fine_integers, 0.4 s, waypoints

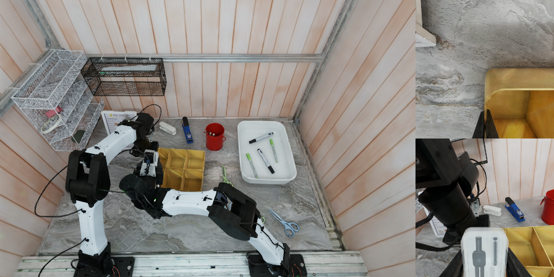R 329 151 202, 99 4 -15, 1 -98 -21, 46. L 439 200 73, 19 -3 -98, -9 -100 1, 3. Camera -124 -59 878, 64 -1 -77, -1 -100 0
32887,15080,20172,-22520,1914,-19342,4611,43886,19952,7347,31042,-1446,2968,282

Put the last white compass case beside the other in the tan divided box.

32808,16597,13831,-25534,1300,-19404,3190,43282,19745,6951,31216,-1586,2703,0
